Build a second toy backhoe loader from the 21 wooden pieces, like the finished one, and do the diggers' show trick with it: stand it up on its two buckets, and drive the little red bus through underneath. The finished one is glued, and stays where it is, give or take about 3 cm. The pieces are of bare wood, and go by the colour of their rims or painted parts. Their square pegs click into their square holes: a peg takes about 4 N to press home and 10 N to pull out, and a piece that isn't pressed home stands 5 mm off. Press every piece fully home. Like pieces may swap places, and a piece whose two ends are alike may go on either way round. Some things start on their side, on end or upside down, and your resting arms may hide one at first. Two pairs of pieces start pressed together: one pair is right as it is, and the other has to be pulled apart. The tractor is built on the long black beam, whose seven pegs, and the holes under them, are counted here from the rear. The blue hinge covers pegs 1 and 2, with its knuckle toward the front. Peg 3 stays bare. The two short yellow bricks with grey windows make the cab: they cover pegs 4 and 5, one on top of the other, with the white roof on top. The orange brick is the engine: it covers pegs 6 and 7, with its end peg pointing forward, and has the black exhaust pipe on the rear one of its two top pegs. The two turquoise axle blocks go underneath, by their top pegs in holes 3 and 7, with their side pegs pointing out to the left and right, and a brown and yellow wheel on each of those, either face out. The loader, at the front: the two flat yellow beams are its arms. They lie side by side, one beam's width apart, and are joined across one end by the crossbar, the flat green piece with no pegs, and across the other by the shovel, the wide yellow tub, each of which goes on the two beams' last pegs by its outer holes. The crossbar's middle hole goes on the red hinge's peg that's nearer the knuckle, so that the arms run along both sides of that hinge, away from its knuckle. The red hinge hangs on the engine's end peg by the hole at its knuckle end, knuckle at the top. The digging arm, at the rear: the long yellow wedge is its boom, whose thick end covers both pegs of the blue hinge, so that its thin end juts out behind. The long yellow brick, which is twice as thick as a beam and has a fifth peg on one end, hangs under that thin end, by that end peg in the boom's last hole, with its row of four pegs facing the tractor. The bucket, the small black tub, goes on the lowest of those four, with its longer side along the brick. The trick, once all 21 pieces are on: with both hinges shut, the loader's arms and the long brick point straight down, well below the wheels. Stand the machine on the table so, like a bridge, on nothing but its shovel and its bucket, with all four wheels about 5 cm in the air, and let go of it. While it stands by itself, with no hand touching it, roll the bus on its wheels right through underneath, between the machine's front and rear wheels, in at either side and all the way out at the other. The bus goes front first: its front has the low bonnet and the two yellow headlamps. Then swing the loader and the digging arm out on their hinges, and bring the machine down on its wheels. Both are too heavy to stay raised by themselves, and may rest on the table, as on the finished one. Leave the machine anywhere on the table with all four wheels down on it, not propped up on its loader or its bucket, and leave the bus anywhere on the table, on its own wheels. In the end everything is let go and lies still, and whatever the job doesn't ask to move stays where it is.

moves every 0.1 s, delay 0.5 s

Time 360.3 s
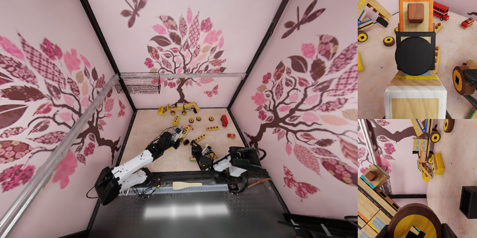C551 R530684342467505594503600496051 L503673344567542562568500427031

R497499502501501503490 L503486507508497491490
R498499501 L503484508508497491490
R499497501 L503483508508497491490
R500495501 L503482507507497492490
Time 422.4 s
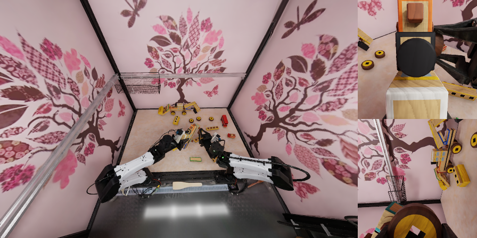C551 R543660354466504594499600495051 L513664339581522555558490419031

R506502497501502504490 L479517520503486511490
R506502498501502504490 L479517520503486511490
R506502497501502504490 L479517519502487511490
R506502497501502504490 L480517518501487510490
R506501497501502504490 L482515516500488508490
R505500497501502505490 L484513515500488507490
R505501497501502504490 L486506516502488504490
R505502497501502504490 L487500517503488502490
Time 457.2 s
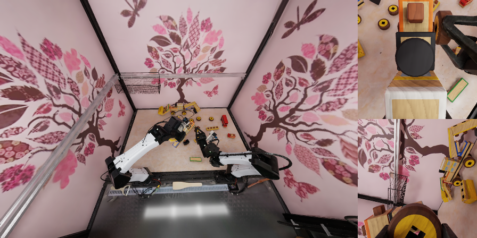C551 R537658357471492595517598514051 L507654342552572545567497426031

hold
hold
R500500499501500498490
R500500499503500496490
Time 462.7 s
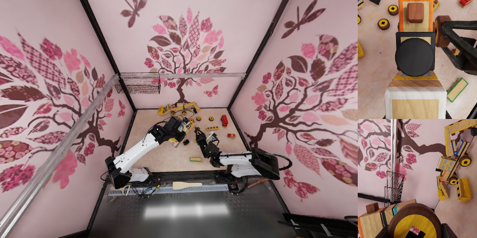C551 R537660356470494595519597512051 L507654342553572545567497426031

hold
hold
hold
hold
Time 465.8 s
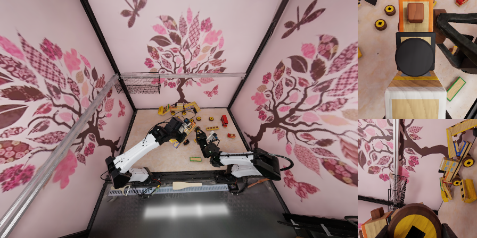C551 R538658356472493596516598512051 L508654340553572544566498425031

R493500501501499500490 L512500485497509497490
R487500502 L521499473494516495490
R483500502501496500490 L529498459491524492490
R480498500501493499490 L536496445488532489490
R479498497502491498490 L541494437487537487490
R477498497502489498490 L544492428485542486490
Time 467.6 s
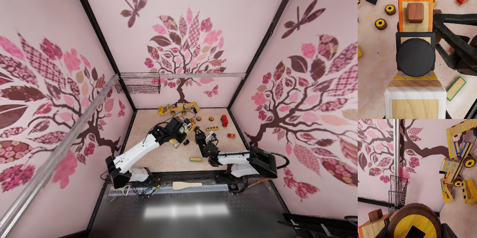C551 R537658357474492596515598513051 L508654340553572545566498425031

R501500501500501499511
L499500502
L499500502
hold
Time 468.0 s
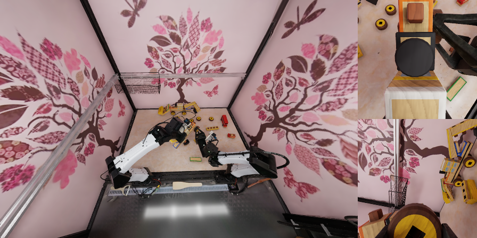C551 R537658357474492596515598513051 L508654340553572545566499425031

hold
hold
hold
hold
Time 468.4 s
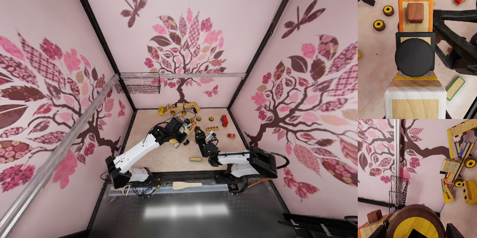C551 R536658357474491596515598513062 L509654340554572544564498423031

R502502493
R503503486
R507504476 L493497504500496500490
R512506470 L485493508500494500490
R511508483498504492500 L473487513500489501490
R507507499497507484500 L463481516501486501490
R498509525495510474500 L456476515501484501490
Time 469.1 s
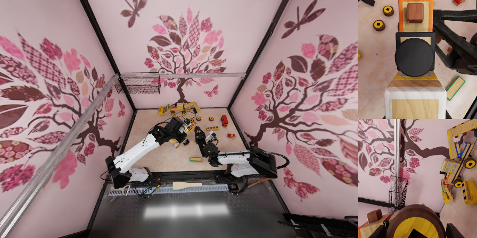C551 R536658356474491596515598513062 L509654340554572543564498423031

R489508544493510468500 L452475511501483501490
R490513559490509465500 L450475507500483502490
R490523562486506462500 L449476504500483502490
R497531561483504462500 L448478501499482503490
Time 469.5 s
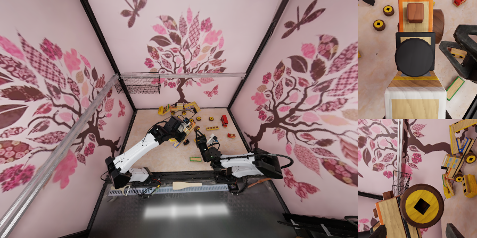C551 R536657350472492596519597513062 L506652342553572544567496426031

R501534561480503463500 L447481498499482503490
R510538560478502465500 L446482495498482503490
R516539558476502467500 L445483494498481503490
R526542554474501470500 L451493493498483503490
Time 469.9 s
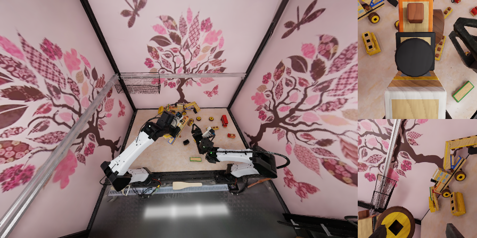C551 R533654364483502598542590506062 L496645347549571551575496434031

R531543551473501472500 L458505492498486503490
R539545546472501475500 L469515493498489503490
R544545541471501477500 L478522495497492503490
R550546534469501480500 L487518498497495503490
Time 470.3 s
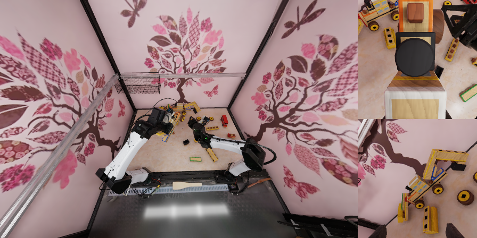C551 R533658386492522597569571490062 L483639348541570558584496445031

R554545529468501483500 L490510501499495502490
R559546522467501486500 L492503501501496502490
R562547515467501488500 L493502501501496502490
R565547506466501491500 L492503500500496502490
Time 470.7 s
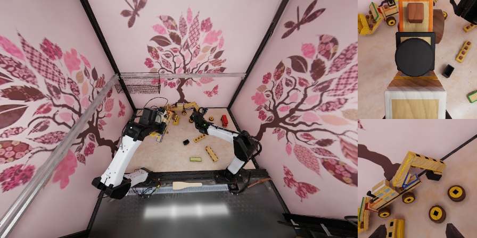C551 R544668408506547588585544471062 L473639346534571562589496455031

R566546500465501494500 L492503500500496502490
R559549495469501496500 L492503500500496502490
R552553491472501498500 L492503500500496502490
R532555488479500499500 L492503500500496502490
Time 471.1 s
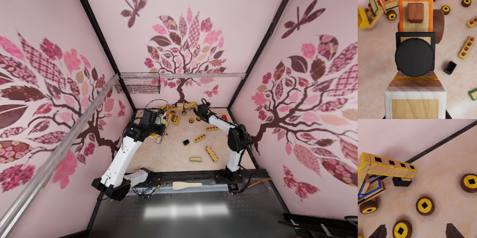C551 R559677420516565574589524460062 L472641346534572561589496455031

R517551491486499500500 L492503500500496502490
R507539495493500500500 L492503500500496502490
R504533496496500500500 L492503500500496502490
R503526497 L492503500500496502490
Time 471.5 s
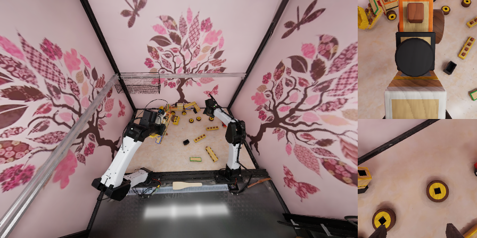C551 R582690425523583551588505453062 L472641346534572561589496455031

R503522497 L493502500500496502490
R503517497498502499500 L495501500500497501490
R503516496498502499500 L497501500
R504517495497502499500 L498501500
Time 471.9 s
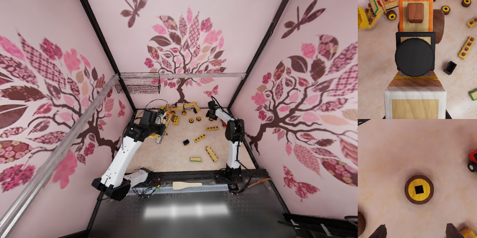C551 R586699424522588543589500454062 L472641346534572561589496455031

R504517495497502499500 L498501500
R504517494497503499500 L498501500
R504517494497503499500 L498501500
R504517494497503499500
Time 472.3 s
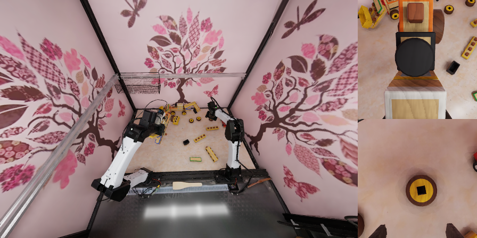C551 R586701425521588543589501455062 L471641346531572562590498457031

R504517494497503499500
R504517494497503499500
R504515495497503499500
R503509497
R503503499
R503499500
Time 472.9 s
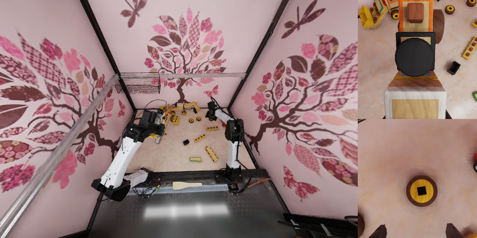C551 R586701425521588543589501455062 L470641346531572562591498458031

R503499500
R503499500
R503499500
R503499500
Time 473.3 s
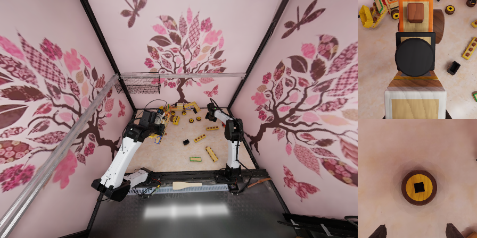C551 R586706423521589540589499454062 L470641346531572562591497458031

R503499500
R502499500
R502499500
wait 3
R503502504500500500526
R506505507500500500526
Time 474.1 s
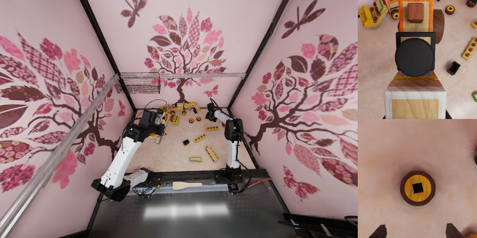C551 R587705423523589540588499453062 L470641346531572562591497458031

R509512514501500500514
R512514522
R511513525503499500500
R509512524503498500500
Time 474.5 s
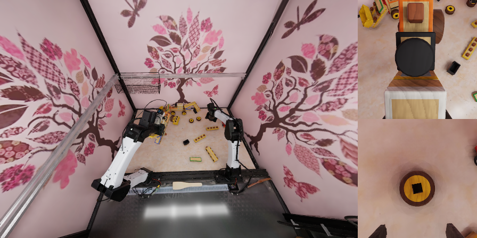C551 R587706423523589540588499453074 L470641346531572562591497458031

R505507519503498501500
R502503516503498501500
R501499514503498501500
R500497512503498501500
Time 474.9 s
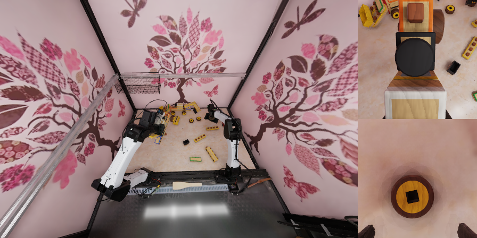C551 R590713427524589538587497451087 L470641346531572562591497458031

R500497509503498501500
R500496507502498501500
R500497506502498501500
R500497505
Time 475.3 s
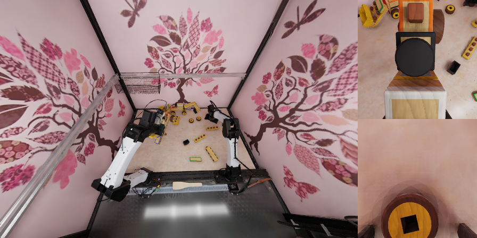C551 R592717430525589538587497451087 L470641346531572562591497458031

R500497505
R500497504
R500498504
R500498504
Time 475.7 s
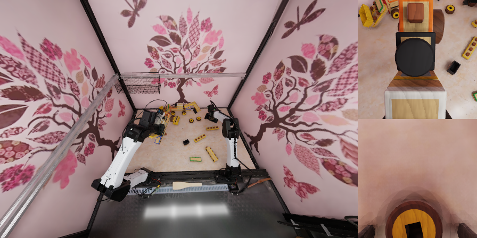C551 R592717431525589539587497451087 L470641346531572562591497458031

R500498504
R500498504
R500498504
R500497504
R499497503
R499497503
R498497503
R498497503
R498497503
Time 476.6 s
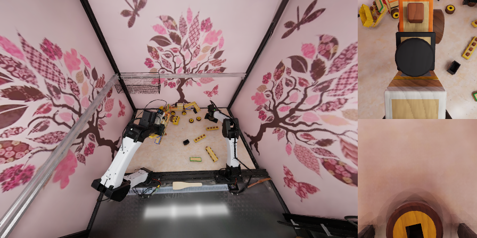C551 R592717431525588540588498452087 L470641346531572562591497458031

R498497503
R498497503
R498497503
R498497503
R498497503
R498497503
R499497502
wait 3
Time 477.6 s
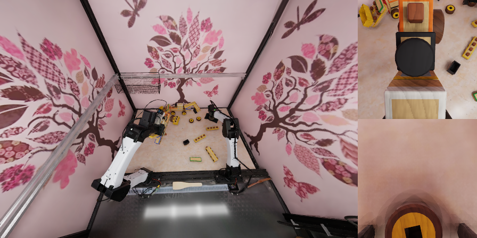C551 R592717432524588540588498452087 L470641346531572562591497458031

R500499500500500500460
R500499500500500500460
R500499500500500500460
R500499500500500500460
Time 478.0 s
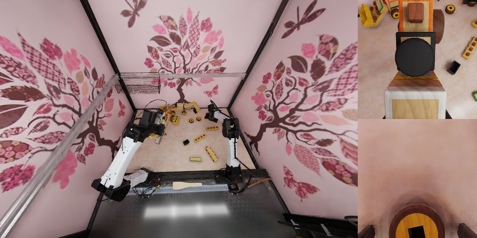C551 R592717432523588541588499453087 L470641346531572562591497458031

R500499500500500500460
R500499500500500500460
hold
hold
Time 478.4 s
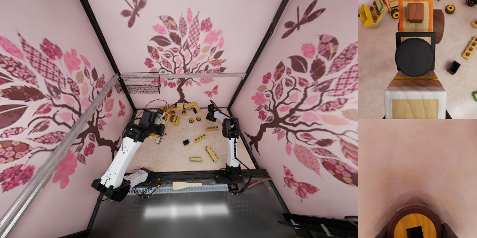C551 R592717432523588541588499453051 L470641346531572562591497458031

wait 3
R500490499 L501500499
R500479499 L502500499
R498466499 L502500499
R496456498500499500490
R485454496500493499490
R474455493501487498490 L502500499
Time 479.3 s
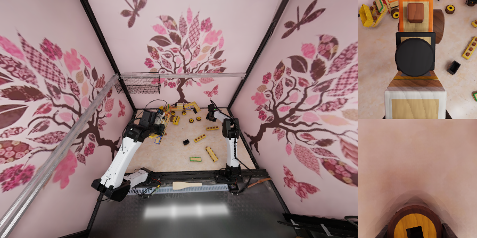C551 R592716432523588541588499453051 L470641346531572562591497458031

R457463491502477496490 L502500499
R439466493505469494490 L502500499
R427471491508463493490
R425476491509460492490
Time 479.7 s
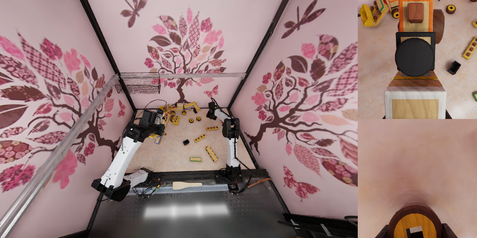C551 R592708434523588541589499454051 L470641346530572562591497459031

R428478489512460492490
R431476490514461492490
R432475487516461492490
R431472486518461493490
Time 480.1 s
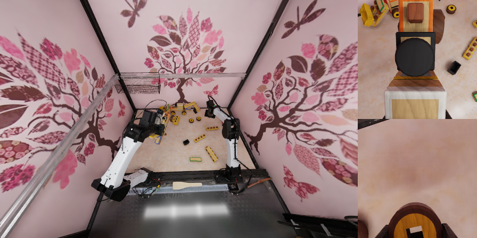C551 R577702431516587546597495477051 L470642346530572562591497459031

R432472481519461493490
R433472478520461493490
R435471474521461493490
R436471470522461493490
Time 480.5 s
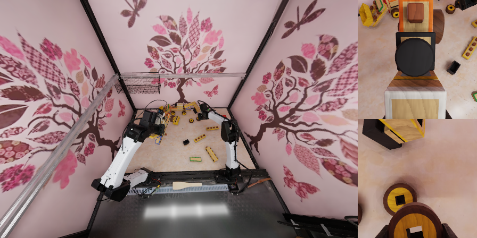C551 R555702425503584554598487516051 L470642346530572562591497459031

R439471466524462493490
R441470463525462494490
R444470459526463494490
R446469457527464495490
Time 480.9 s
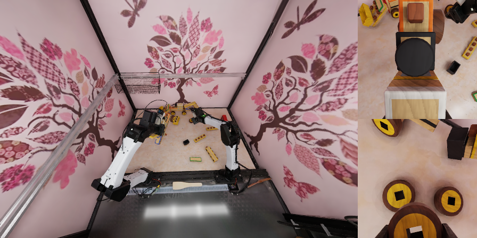C551 R535701415487578561583475549051 L470642346530572562591497459031

R449468453528464496490
R451467451529464497490
R456466448530465497490 L504506500498503502490
R459465445531466498490 L508513500496505503490
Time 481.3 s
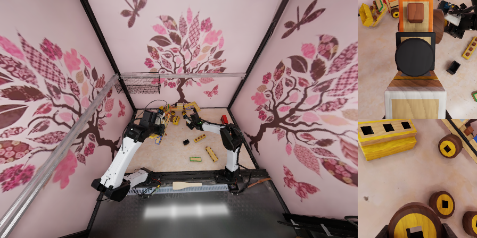C551 R518701401470571564556459572051 L470642346530572562591497459031

R463465441532466499490 L514524499491508506490
R466465439532467500490 L518533499488511508490
R472465438533468501490 L521539497485512510490
R476466436534468502490 L520542493484513511490
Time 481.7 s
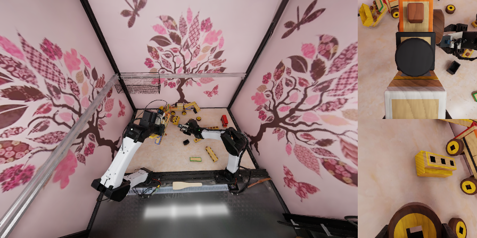C551 R505699383452561563524440576051 L471642346531572562591497459031

R481466434535469503490 L519542488483514511490
R485466433535470504490 L517542486483514511490
R490466431536471506490 L515542483483514511490
R494466431536471507490 L513543481482514511490
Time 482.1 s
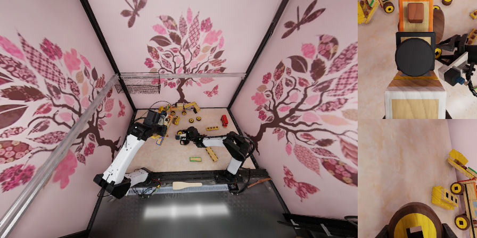C551 R498698365437552558499425566051 L474647346531577556588498453031

R500467432536473508490 L510541481484512510490
R503467434535474509490 L508539481485511509490
R503473446531478510490 L504533483488508507490
R500480458526482511490 L503527486491506505490
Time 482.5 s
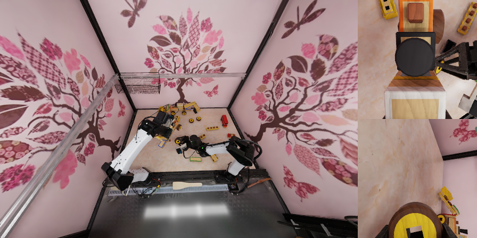C551 R494695342420538546477409535051 L482659345529587539581499442031

R497488474519488510490 L501520490493504503490
R494497484512492508490 L501516492494503502490
R496498491508495507490 L501514493495502502490
R497495495505497507490 L500514492495502502490
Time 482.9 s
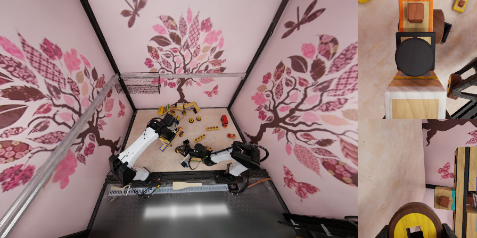C551 R496694324410527534473404505051 L485668342525593528576499435031

R498492495504498507490 L500514491494502502490
R498491495503498507490 L499513492494502502490
R498492496502498506490 L498510492495501502490
R498493496502498506490 L498509492495501502490
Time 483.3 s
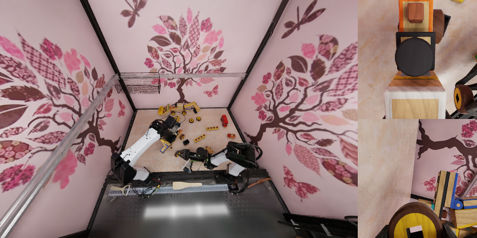C551 R495696318405519527477404486051 L486673341525594525574498433031

R497493496502498506490 L498508491494501502490
R497493496502498506490 L497507492494501502490
R497490496502498506490 L497507492494501502490
R497487496502498506490 L497507492494501502490
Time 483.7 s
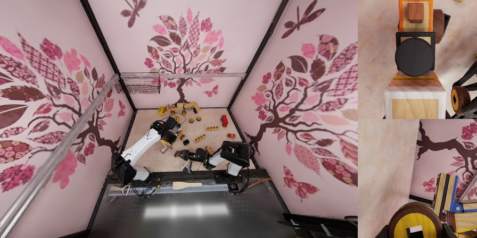C551 R494697318405517526478404484051 L487674341525594524574498432031

R498485496502498506490 L497507492494501502490
R498486496502498506490 L497507492494501502490
R499487496501498505490 L497507492495501503490
R499487495501498505490 L496507492495501503490
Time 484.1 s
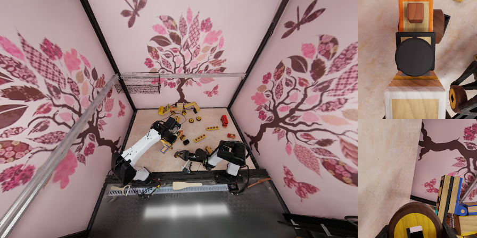C551 R494700318405518526478404484051 L487675341525594524573498432031

R498487495501498505490 L496507492495501503490
R498488495501498505490 L496507493495501503490
R499487496501498505490 L496507493495501503490
R499488496501498505490 L496507492495501503490
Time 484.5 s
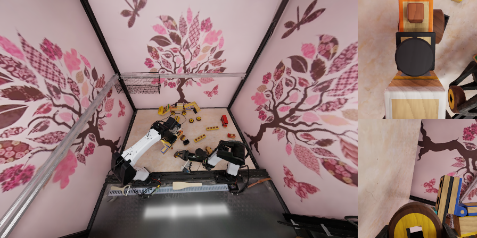C551 R494699318405517526478404483051 L487675341525594524573498432031

R499488495501498505490 L496507492495501503490
R499488495501498505490 L496507492495501503490
R499488495501499505490 L496507493495501503490
R499488495501499505490 L496507493495501503490
R499488496501499505490 L496507493495501503490
R500488497501499505490 L496506493496501502490
R500488497501499505490 L496505493496501502490
R499488497501499505490 L496505493496501502490
R499488496501499505490 L497504494496501502490
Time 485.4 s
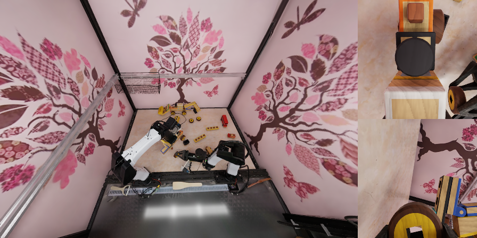C551 R494699318405517526479404483051 L487675341525594524573498432031

R499488496501499505490 L497504494496501502490
R499488496501499505490 L497504494496501502490
R500488497501499505490 L497504494496501502490
R500488497501499505490 L497504494496501502490
